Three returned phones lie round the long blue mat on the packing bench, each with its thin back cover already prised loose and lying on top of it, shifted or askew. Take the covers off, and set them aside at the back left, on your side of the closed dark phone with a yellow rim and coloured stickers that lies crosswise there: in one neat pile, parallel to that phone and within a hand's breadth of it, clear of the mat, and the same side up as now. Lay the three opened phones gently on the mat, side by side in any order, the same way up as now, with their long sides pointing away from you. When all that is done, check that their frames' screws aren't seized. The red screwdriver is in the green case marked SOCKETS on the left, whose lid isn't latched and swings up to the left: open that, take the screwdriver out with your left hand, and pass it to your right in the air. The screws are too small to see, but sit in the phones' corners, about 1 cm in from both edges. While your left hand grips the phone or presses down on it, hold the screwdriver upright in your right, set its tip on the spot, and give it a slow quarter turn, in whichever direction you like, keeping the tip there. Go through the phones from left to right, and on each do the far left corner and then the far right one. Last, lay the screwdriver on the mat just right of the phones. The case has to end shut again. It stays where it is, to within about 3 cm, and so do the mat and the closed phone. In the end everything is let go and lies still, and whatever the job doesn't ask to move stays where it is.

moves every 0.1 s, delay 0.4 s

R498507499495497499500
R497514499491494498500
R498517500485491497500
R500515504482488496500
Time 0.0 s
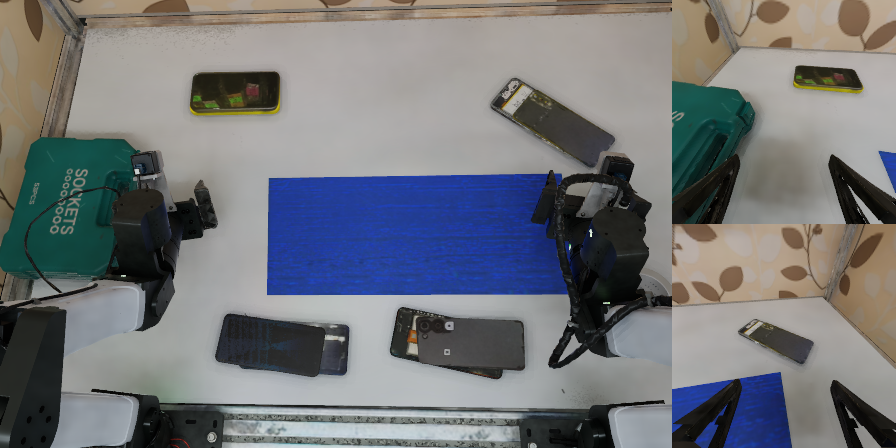C569 R576690338520534592598499479095 L419697344488551585599502512095

R502508508481486495500
R503505508480484494500
R502506505478483493500
R502508502476482493500
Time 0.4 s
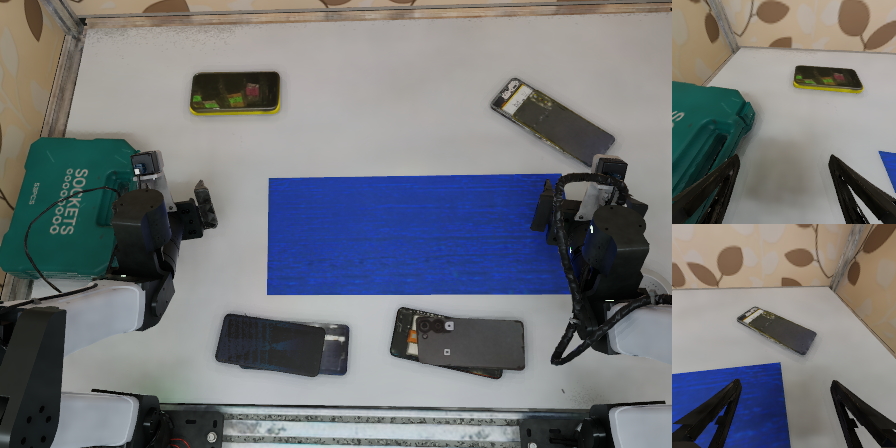C569 R577695337517543589599496484095 L419697344488551585599502512095

R501508500474481493500
R502509498473481493500
R502512497471481492500
R502515493469481492500
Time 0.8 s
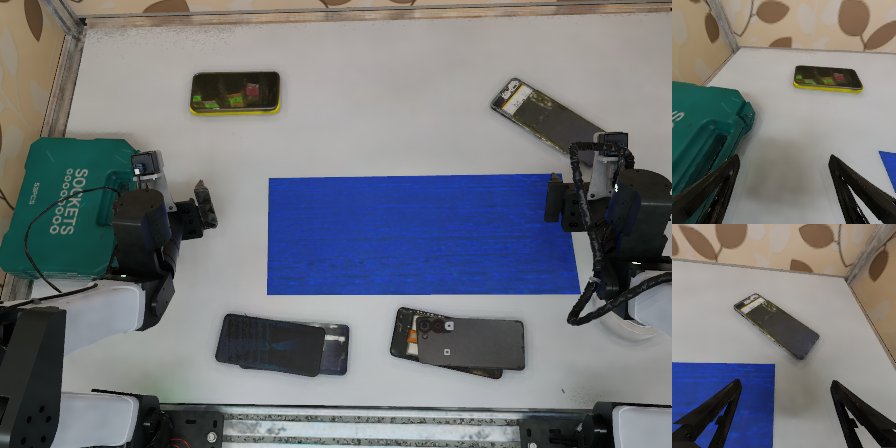C569 R580694342509557582599489497095 L419697344488551585599502512095

R503514492469480492500
R504512491469480493500
R505510490468480493500
R505509489467480493500
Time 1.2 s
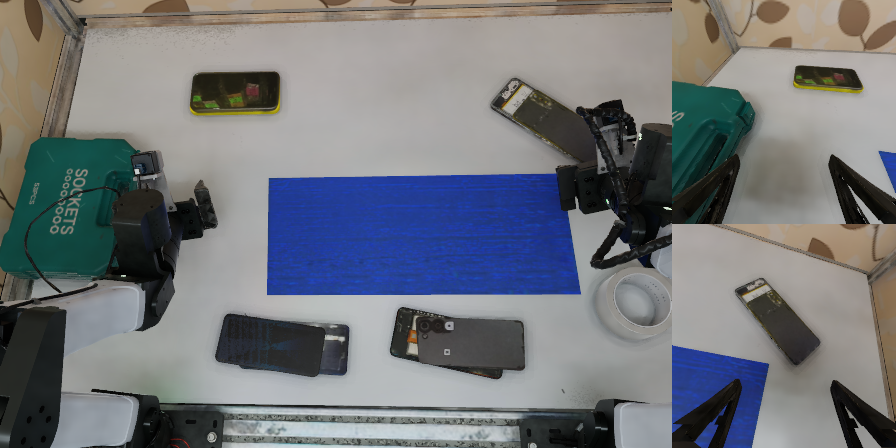C569 R582693346502573569597482516095 L419697344488551585599502512095

R505509488467480492500
R507508487466480492500
R508509486466481491500
R508509487466481491500
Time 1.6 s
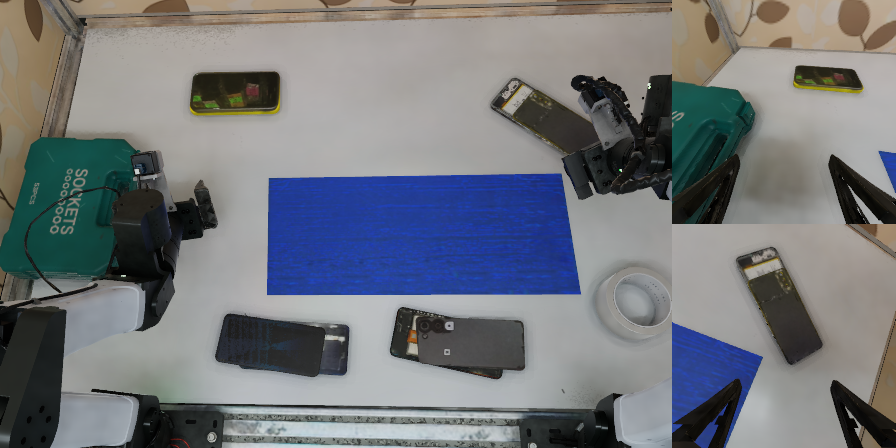C569 R584693350499588548591481537095 L419697344488551585599502512095

R508509488468482492500
R508509490470483492500
R505509492475486494500
R504509492479488495500
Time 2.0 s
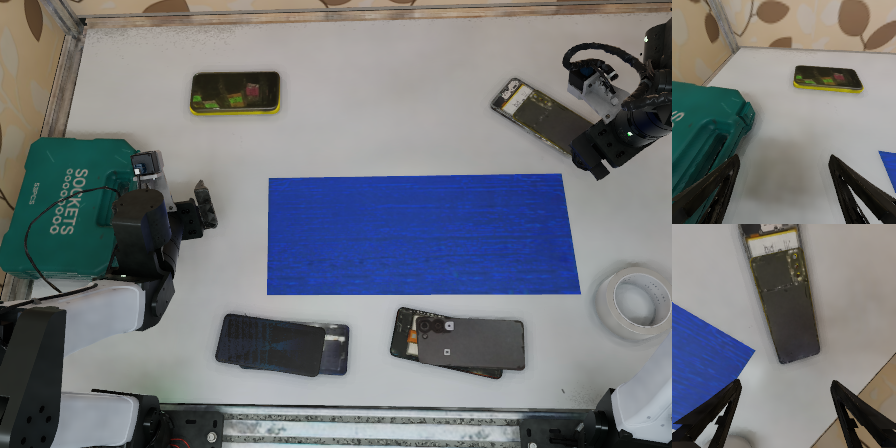C569 R587694354499597524581486557095 L419697344488551585599502512095

R504512496485491497500
R506516502490494498500
R504517498491497499500
R503517492491498499500
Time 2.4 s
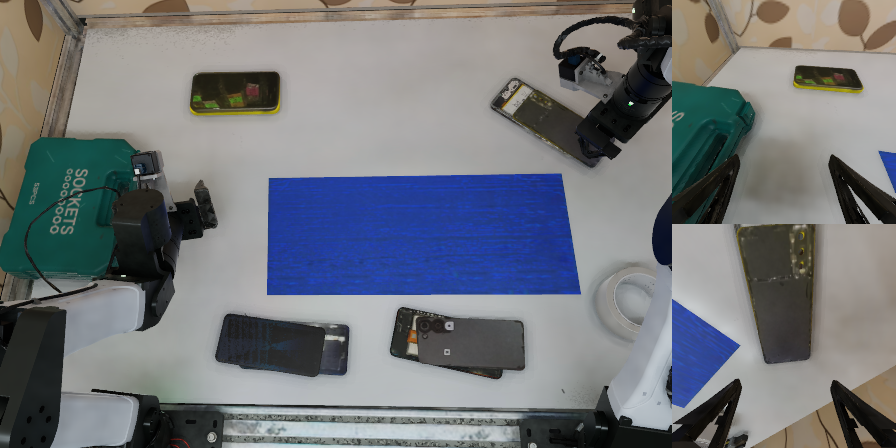C569 R591696360505600506572493569095 L419697344488551585599502512095

R501512488492499500500
R501507487493499500500
R500505488493499500500
R500505488493499500500
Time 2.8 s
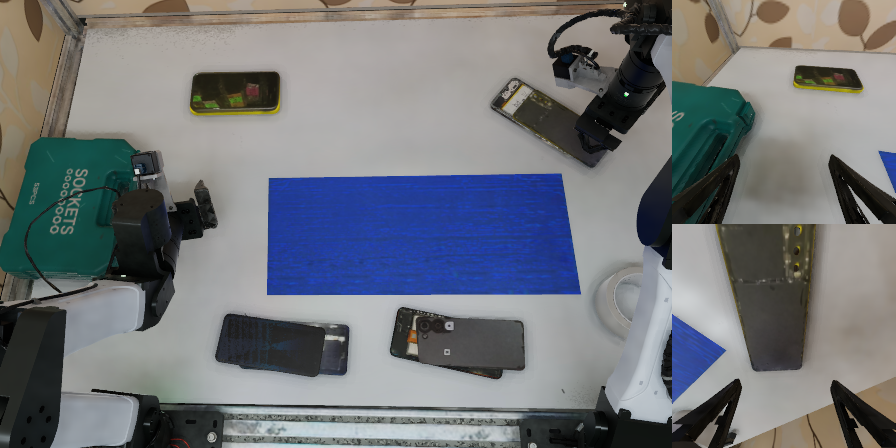C569 R592700364506600501568495573095 L419697344488551585599502512095

R500505488493499500500
R500505489494499500500
R500504491495499500500
R500502494496500500500
R500501496
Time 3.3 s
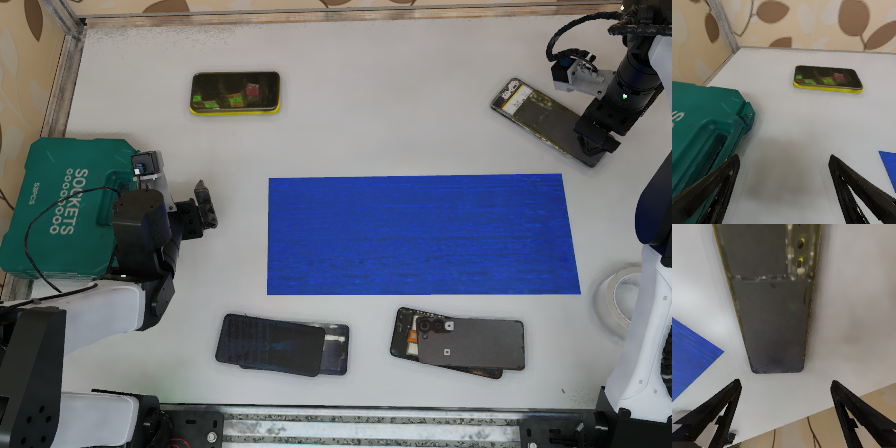C569 R592701363507600499567496574095 L419697344488551585599502512095

R500501498
hold
hold
hold
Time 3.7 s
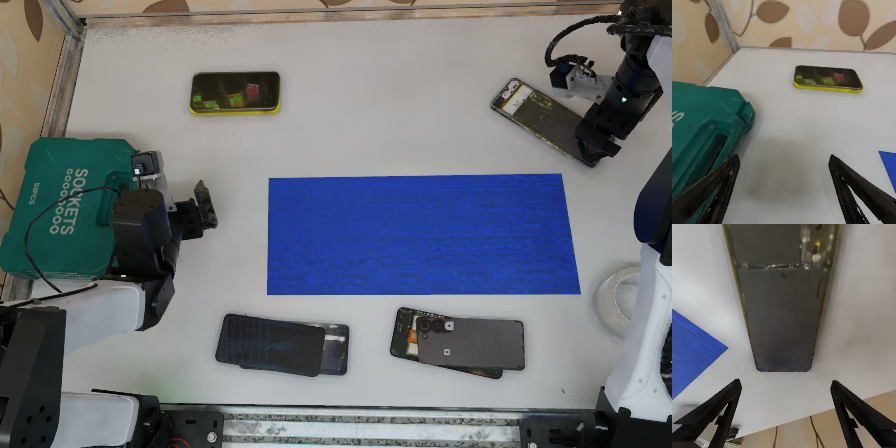C569 R592702361506600495567499574095 L419697344488551585599502512095

R499504502502500500500
R499508505
R498515504
R499519504
R499521502501500500500
R500518502
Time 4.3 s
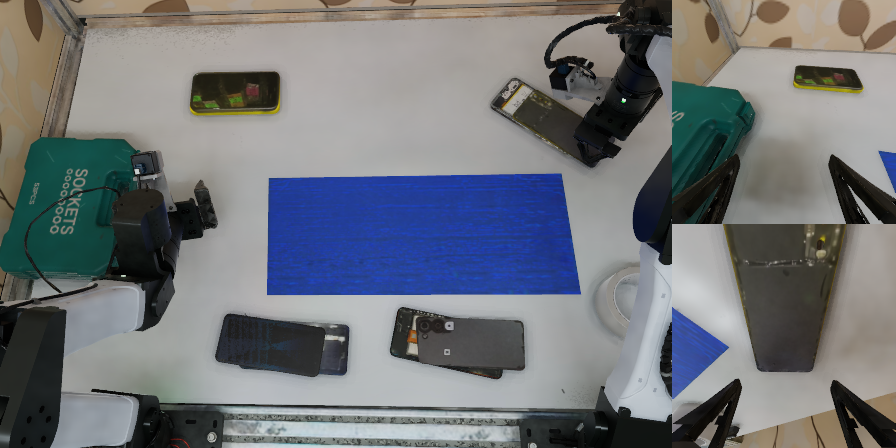C569 R592703361506600494567501574095 L419697344488551585599502512095

R500512505
R500512502501500500500
R500509501
R500506502
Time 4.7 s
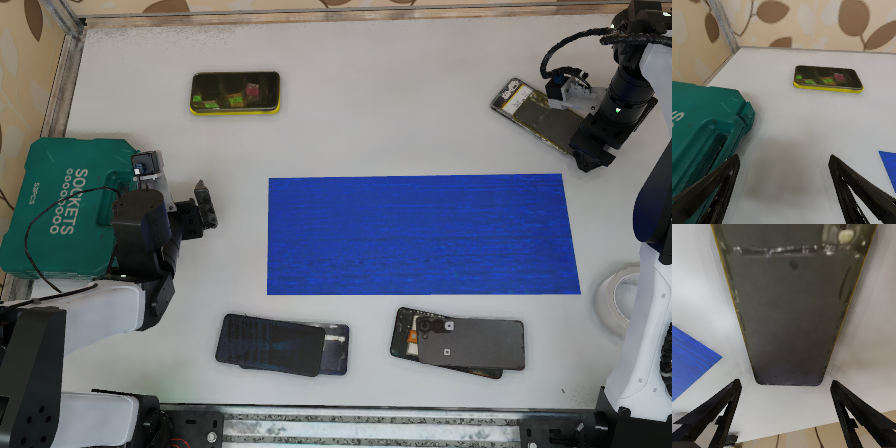C569 R592708360506600493567501574095 L419697344488551585599502512095

R500506501
R500506501
R500506501
R500506501
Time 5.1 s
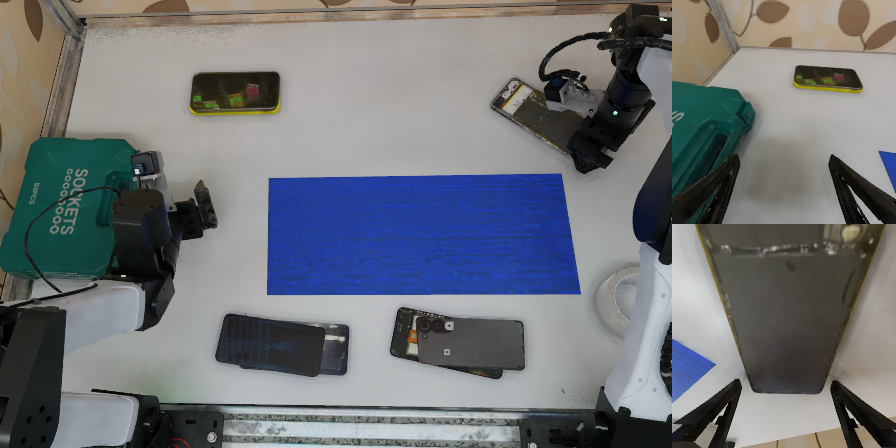C569 R592710360506600493567501574095 L419697344488551585599502512095

R499505500
R500504500
hold
hold
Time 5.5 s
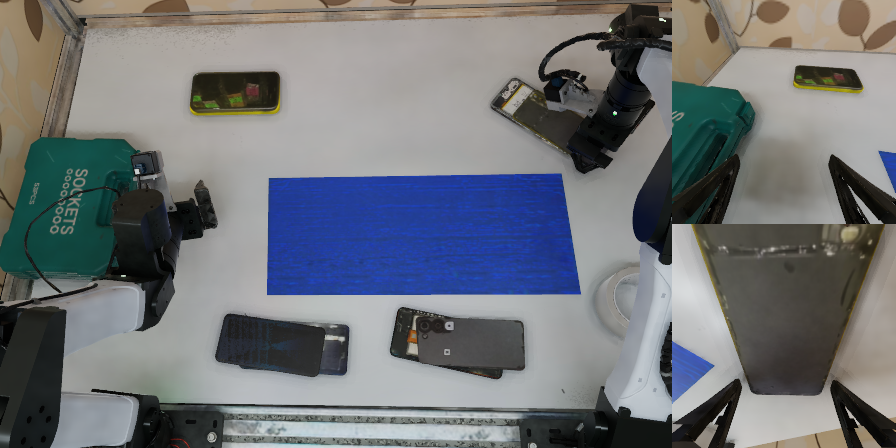C569 R592710360506600494567500574095 L419697344488551585599502512095

hold
R499500501500500500495
R500500501500500500495
R500500501500500500492
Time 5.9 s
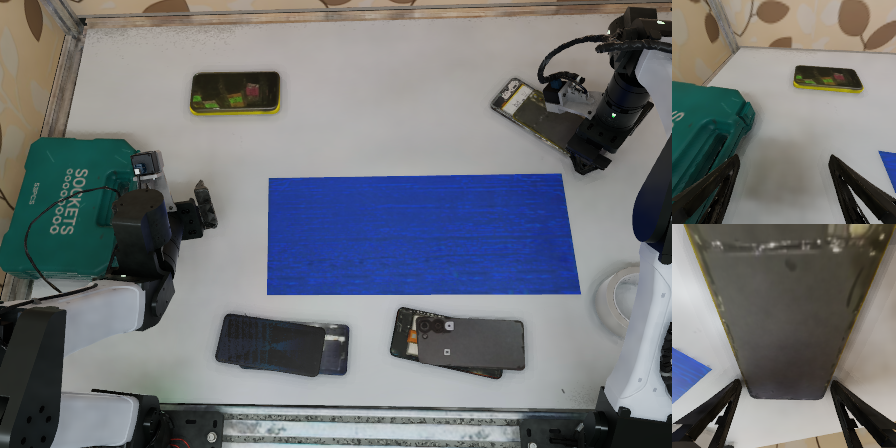C569 R592711360506600494567500574095 L419697344488551585599502512095

R500500501500500500492
R500500501500500500492
R500500501500500500492
R500500500500500500492
R500500500500500500492
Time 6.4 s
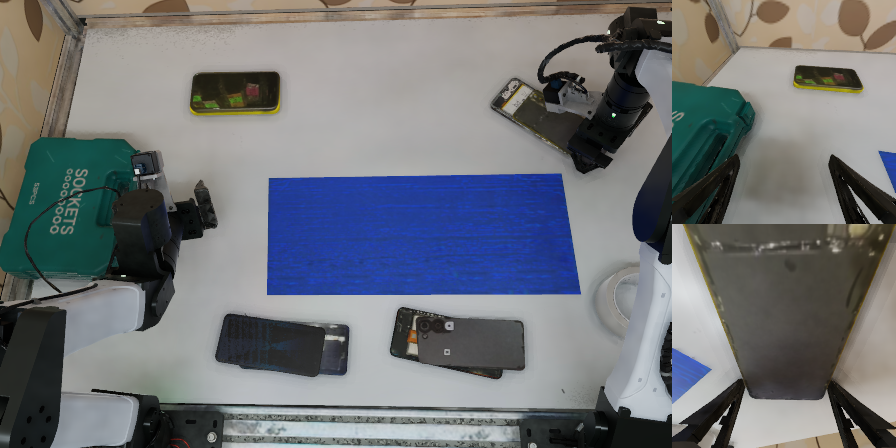C569 R592711360506600494567500574087 L419697344488551585599502512095

R500500500500500500492
R500500500500500500492
R500500500500500500495
R500500500500500500495
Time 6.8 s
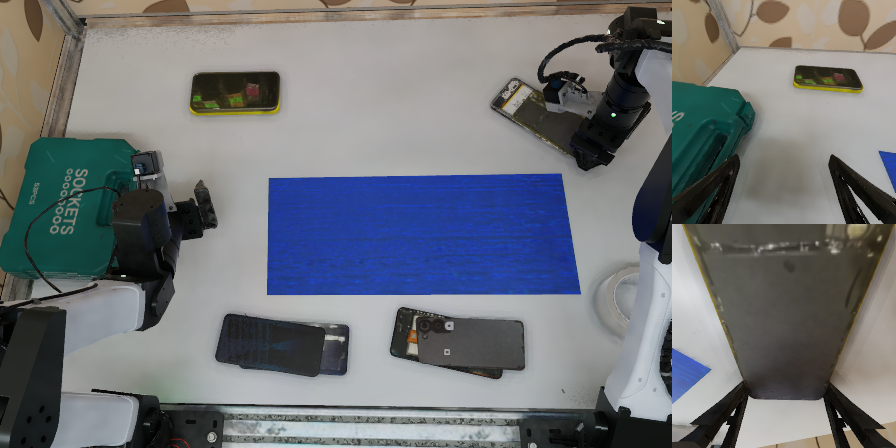C569 R592711360506600494567500574076 L419697344488551585599502512095

R500500500500500500506
hold
hold
hold
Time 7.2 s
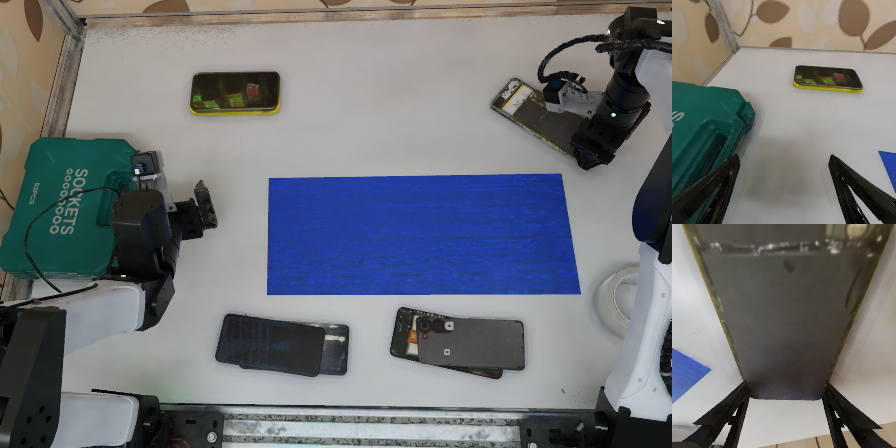C569 R592711360506600494567500574074 L419697344488551585599502512095

R499498498
R499495496498500500500
R499488492496500501500
R498482488495500501500
R488466491498499500500
R479452495502498500500
R457448492505493500500
R439446486506489500500
R427451476506485500500
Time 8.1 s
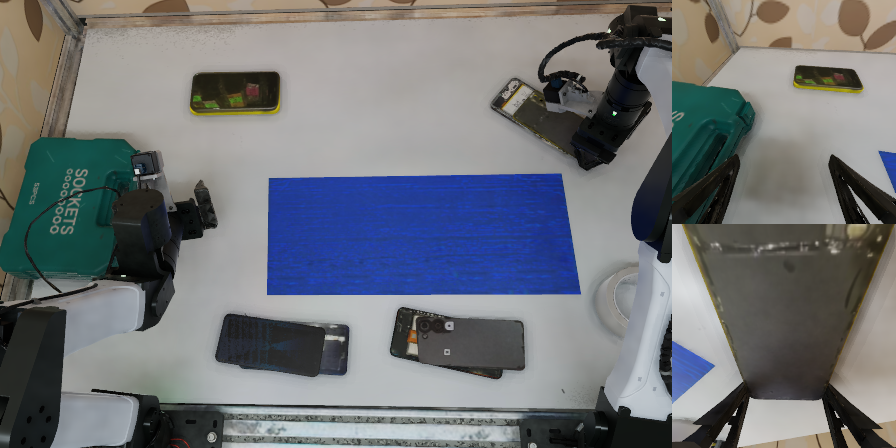C569 R592710359506599491567503574074 L419697344488551585599502512095

R424461473505483501500
R427473470504482501500
R430481472504482501500
R430483472504482501500
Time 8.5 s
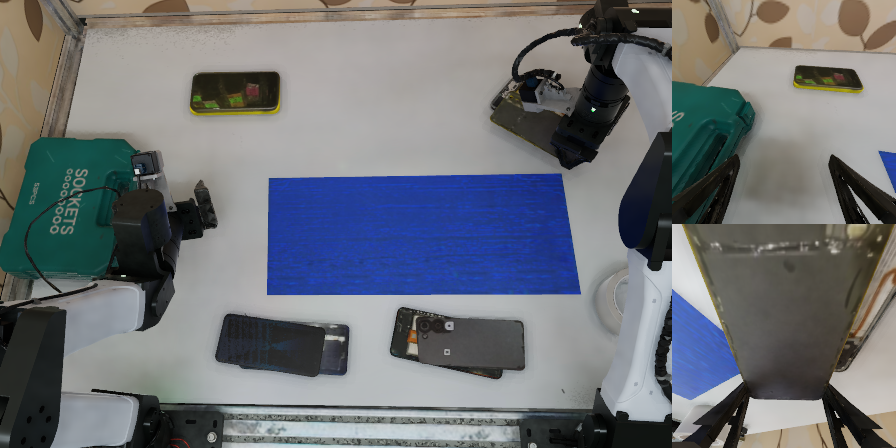C569 R578702357507599491559503581074 L419697344488551585599502512095

R429481474505481502500
R428480475505482502500
R429479474505483503500
R431483476505486503500
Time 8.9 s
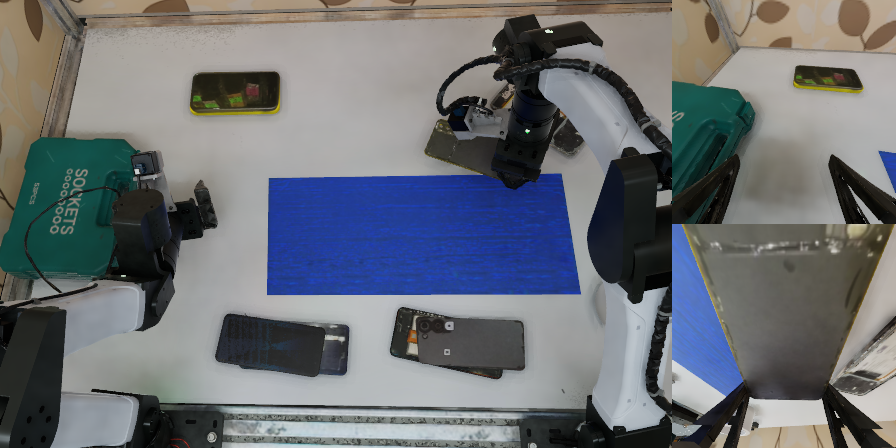C569 R553699347509599492539504592074 L419697344488551585599502512095

R432487478505488504500
R439495484505492504500
R447508487504495504500
R464518490502498502500
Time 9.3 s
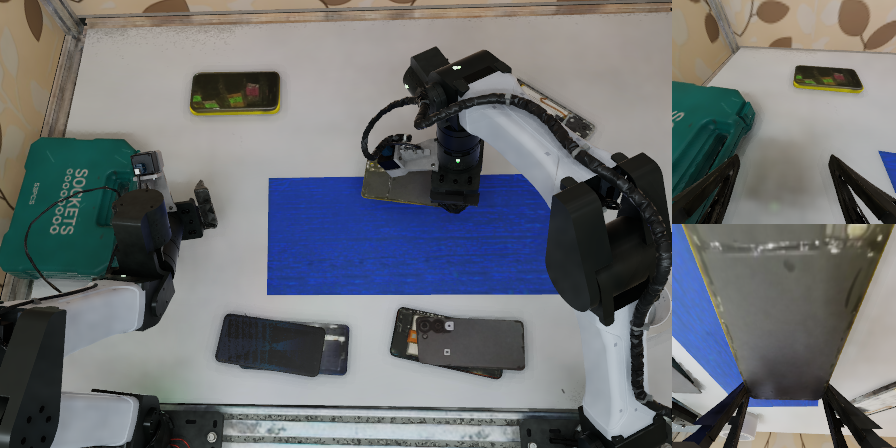C569 R528699339511599494516504599074 L419697344488551585599502512095

R476521494
R488514498501502502500
R497509498500503501500
R500503497
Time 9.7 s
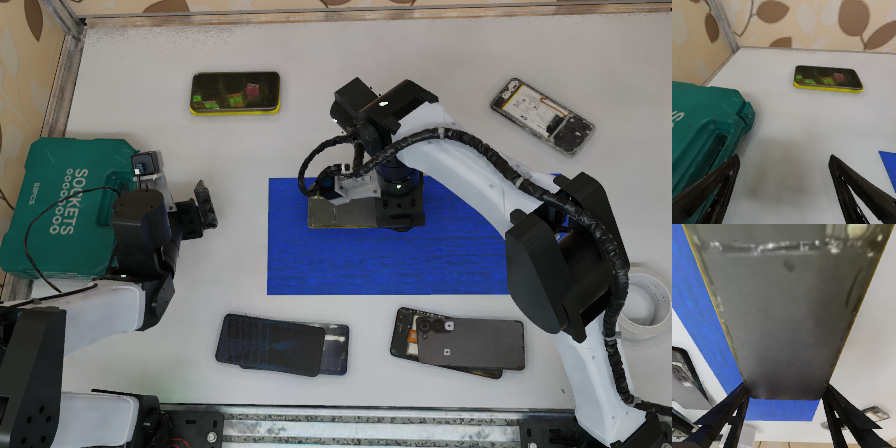C569 R508700333510600500503500600074 L419697344488551585599502512095

R500500497
R500498498
R500498498
R501498498
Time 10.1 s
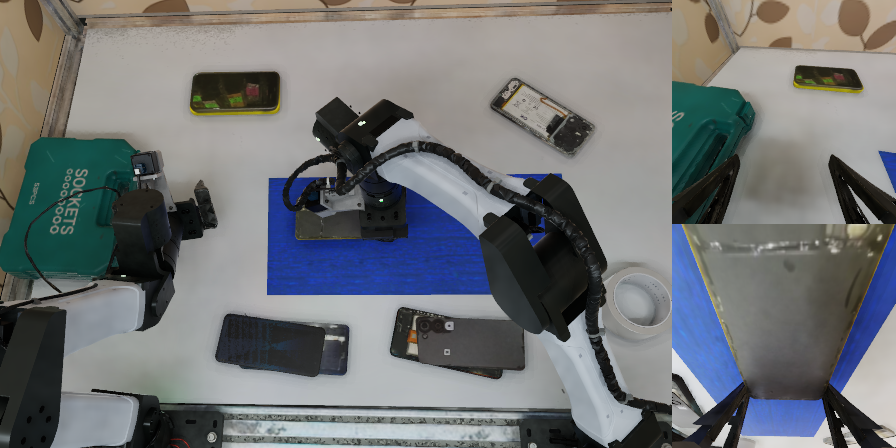C569 R504706332510600500502500600074 L419697344488551585599502512095

R500497498
R500497498
R500496498
R500496499
R499495499
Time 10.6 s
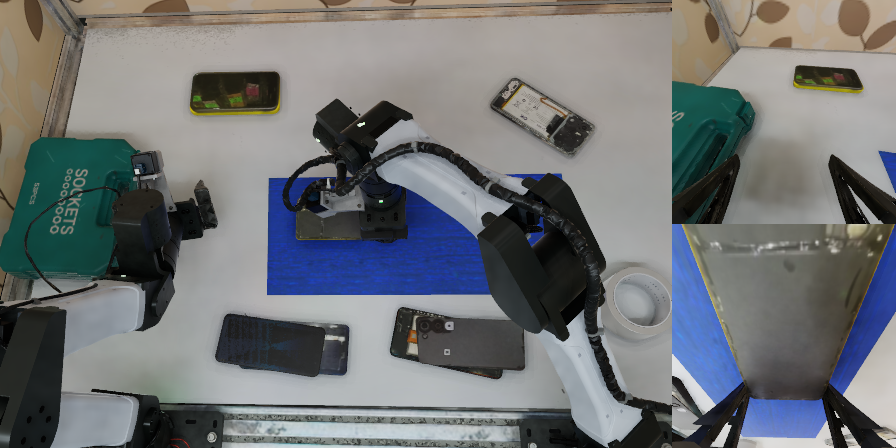C569 R504707332510599500503500600074 L419697344488551585599502512095

R498494500
R499494500
R500495501
R498497502501499502500
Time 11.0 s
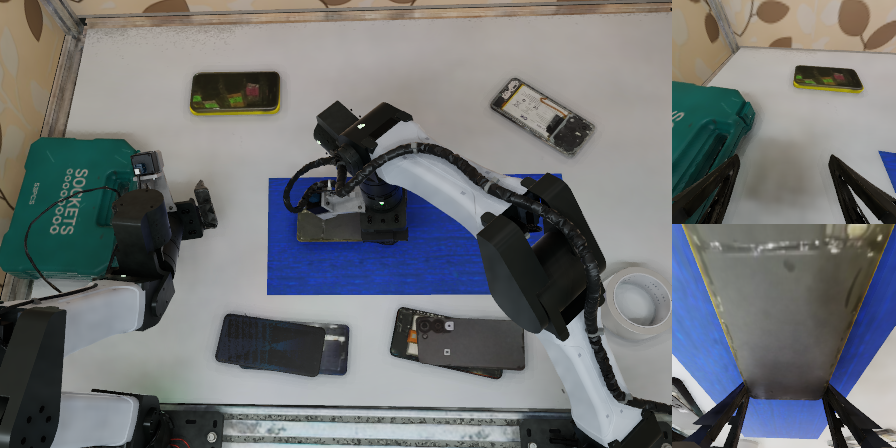C569 R504707331510599499504501600074 L419697344488551585599502512095

R496500503
R496502503
R497505503
R498507501
R500508500
R500506500
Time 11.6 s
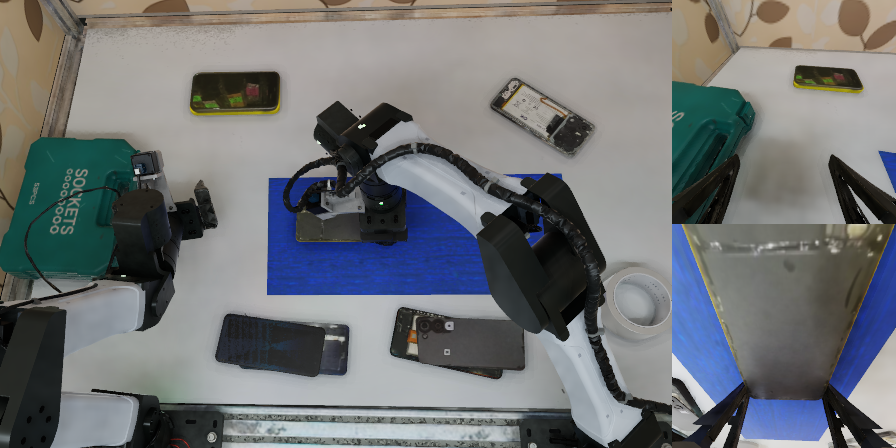C569 R503708331509600499504501600074 L419697344488551585599502512095

R499503501
R498501502
R499501501
R499501501500499500519
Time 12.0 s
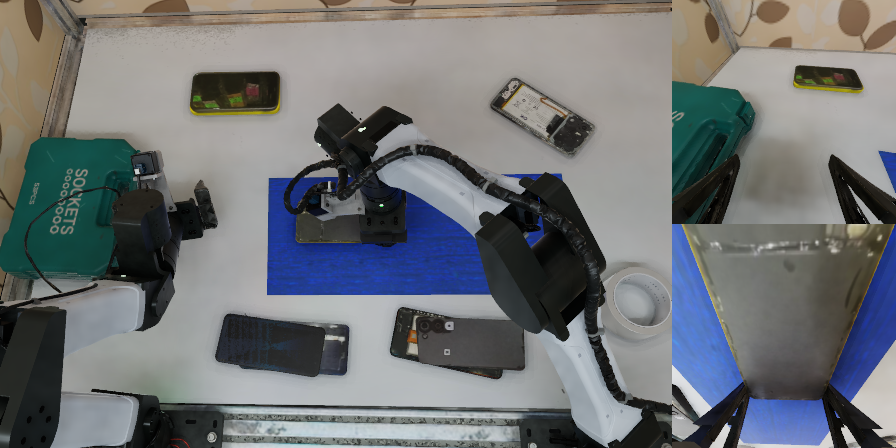C569 R503709331509600499504501600074 L419697344488551585599502512095

R499501501500499499519
R499501501500499499512
hold
hold
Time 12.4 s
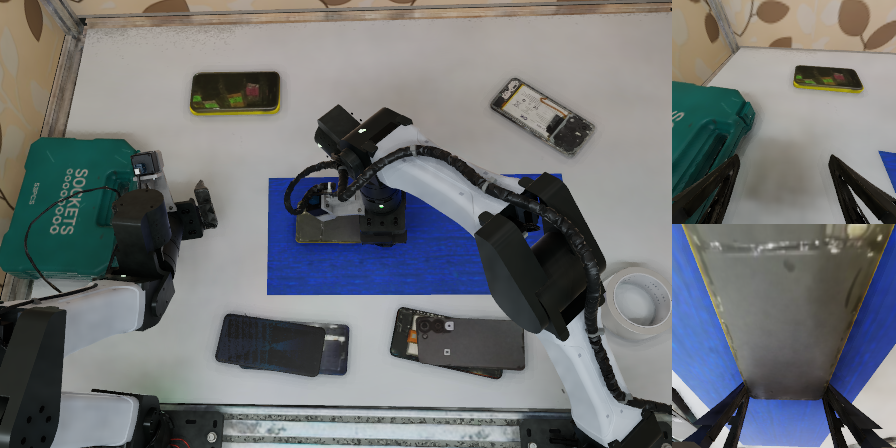C569 R503710331509600499504501600077 L419697344488551585599502512095

hold
hold
R502503499
R503504498
R503504498
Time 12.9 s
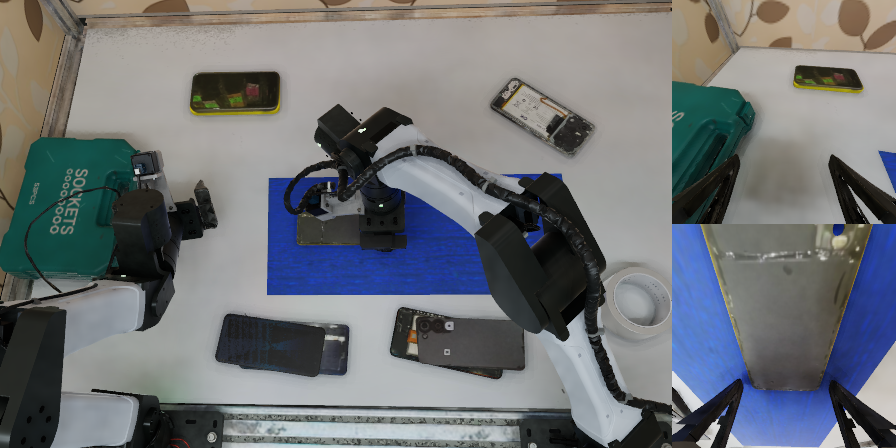C569 R503709332508600500504500600092 L419697344488551585599502512095

R503504499
R502504499
R502503500
R501502500
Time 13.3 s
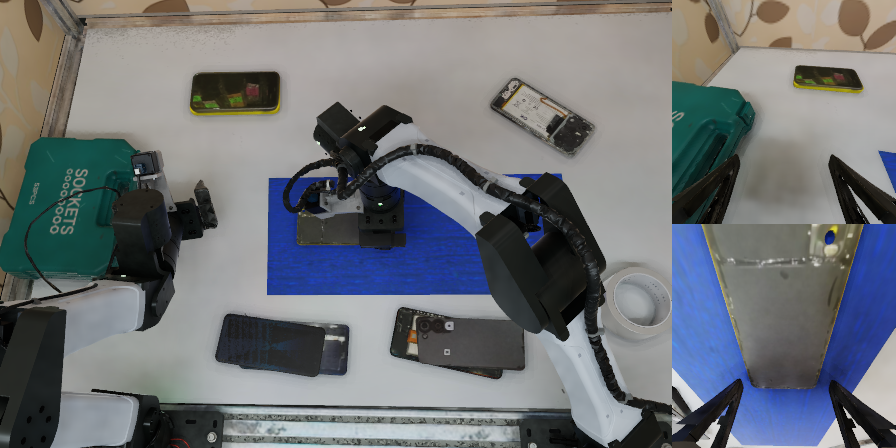C569 R503709332508600500504500600092 L419697344488551585599502512095

hold
hold
hold
R501496499 L505504496496502502500
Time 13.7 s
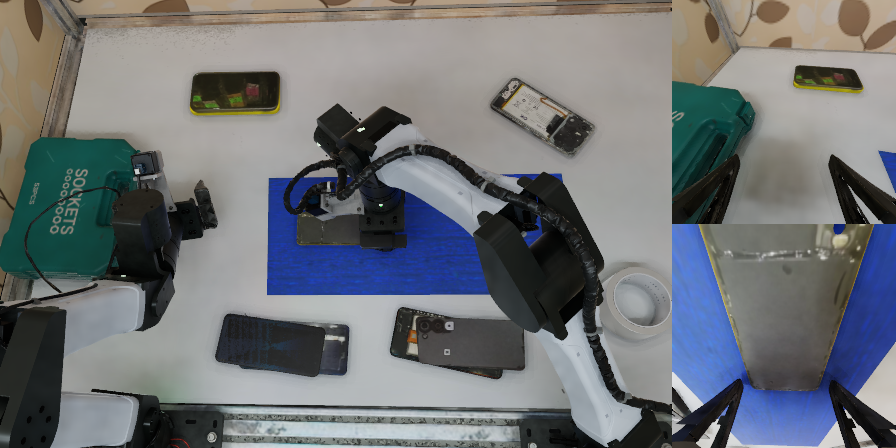C569 R503710332509600499504501600092 L419697344488551585599502512095

R502493498 L509509491491505504500
R502488497499500499500 L522509487486512507500
R503484496 L533504486484519510500
R502476499500499500500 L543494489483527513500
R502471502501499502500 L547490491482532515500
R515463504505507505500 L545492490480535516500
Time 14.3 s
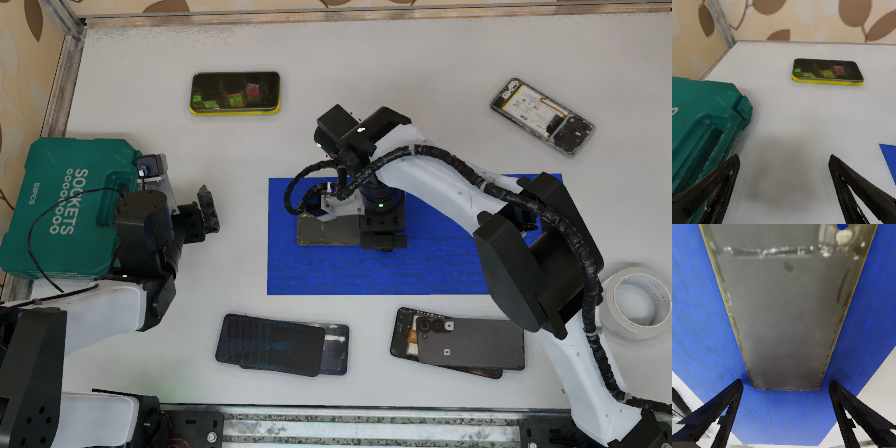C569 R504710331510600498504501600092 L420699342490556582599504510095

R528458505508516508500 L543496486478537517500
R548457501509528510500 L540500483477537518500
R557459503511537512500 L539502481476538518500
R556469501512541513500 L538507480475538519500
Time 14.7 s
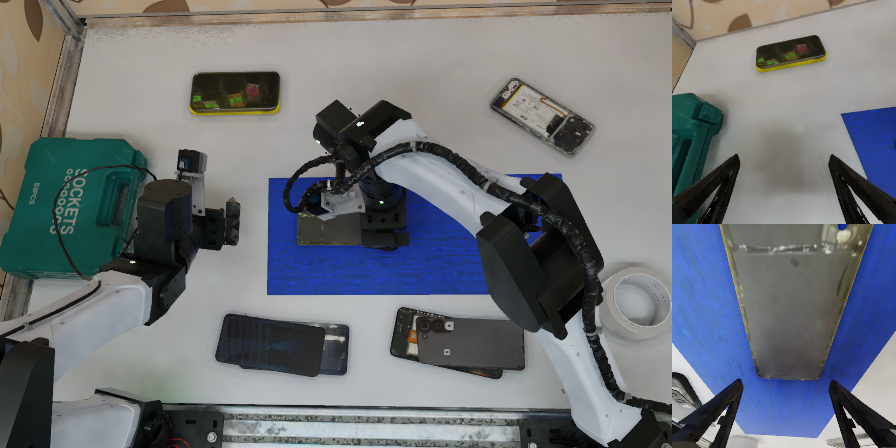C569 R504706331511599497503503600092 L433697340502566575597515483095

R550477500511542513500 L535507479474538519500
R544483499511542513500 L534506478475538519495
R541485501512542514500 L533504477475538519495
R542485500512542514500 L533503476474538519500
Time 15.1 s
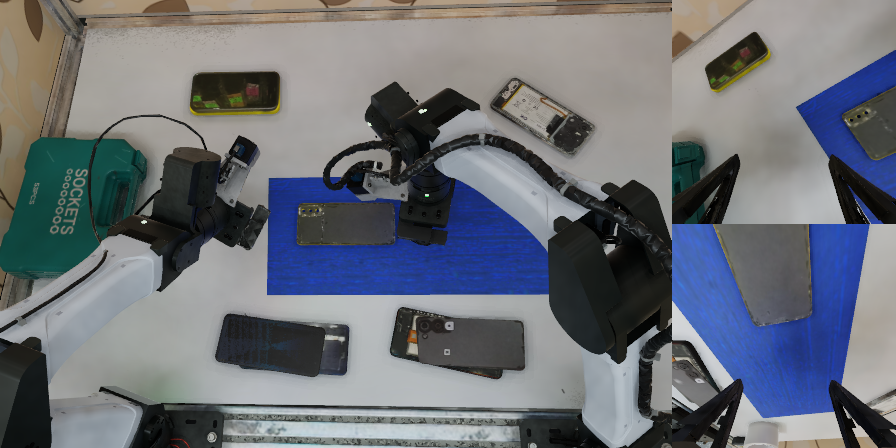C569 R522696329507600500528498596092 L447694339514580559582524447095

R543484501513543514500 L533503475474537519500
R545483501512541513500 L536504477475536518500
R546483500512540512500 L537505477476534517500
R546483499511535511500 L537507480479530515500
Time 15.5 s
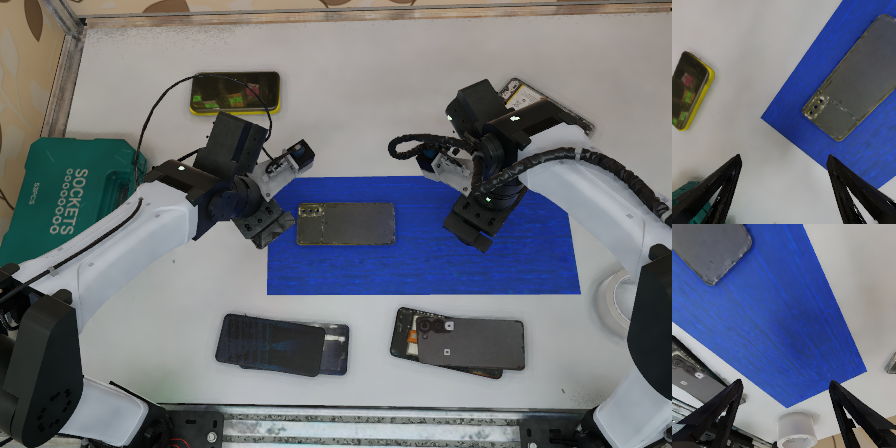C569 R540693326502600506565494576092 L459694337515592535552523418091

R545483498510531510500 L535509483482525512500
R539484499509523508500 L532512486487517508500
R533485500509517506500 L529514489491511505500
R521488501507510505500 L517514488493506504500
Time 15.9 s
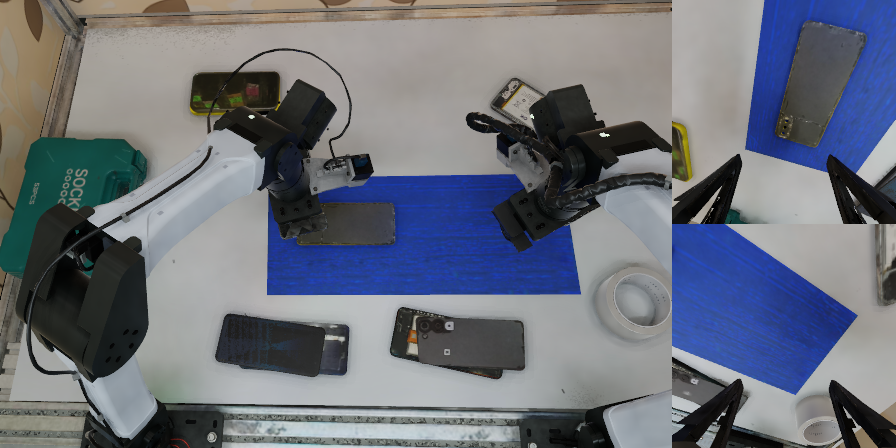C569 R558690323499599513591496542092 L475695335508599514517513402091

R513490503507506504500 L507513488493504503500
R505492503506502503500 L500507490494502502500
R500492503506500502500 L498504492495501502500
R498492504506500502500 L498503492495501502500
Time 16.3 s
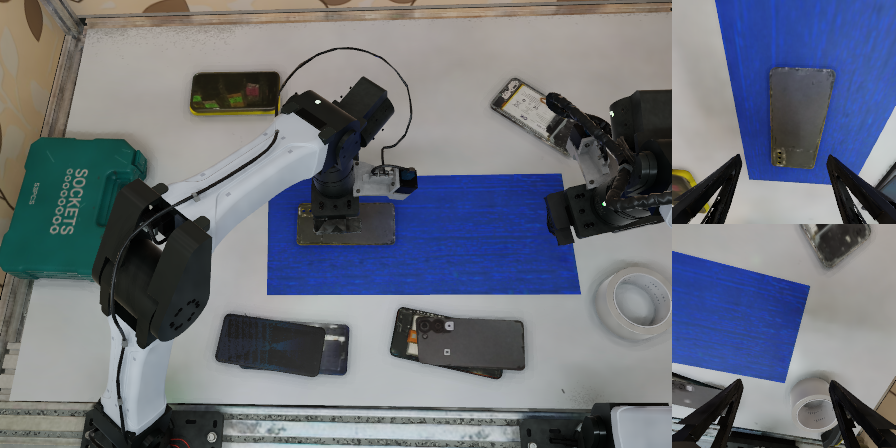C569 R573687321498598519598498517092 L487699335503600506499506400091

R497493503506500502500 L498503492495501502500
R497492504506500502500 L498503493495501502500
R498492504506500502500 L498503493495501502500
R498494504505500502500 L498502494496501501500
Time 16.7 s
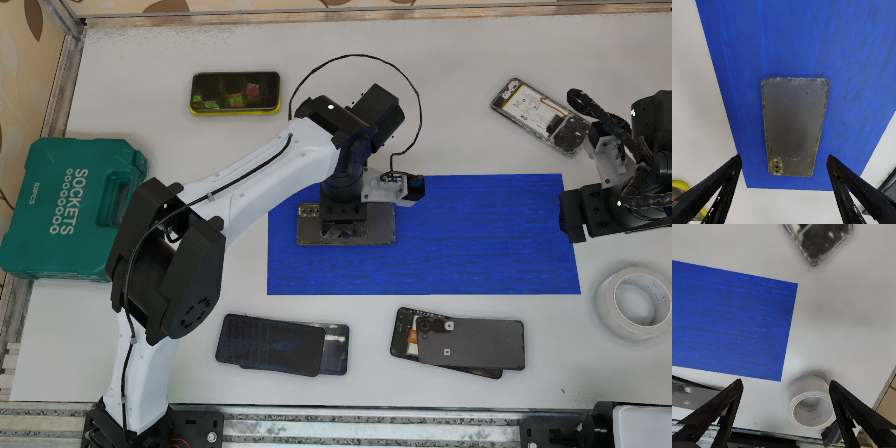C569 R575686320498598520599499514092 L489701333502600504497505400091

R499497503503500501500 L499500495
R500500502 L500498497
L500498499
hold
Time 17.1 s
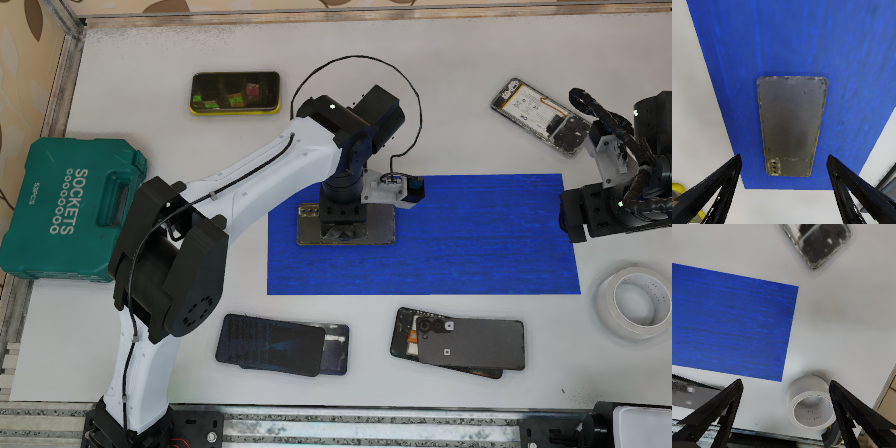C569 R575685321497597522599500514092 L488702333500600502497502400091

hold
L501499502
L501499501
hold
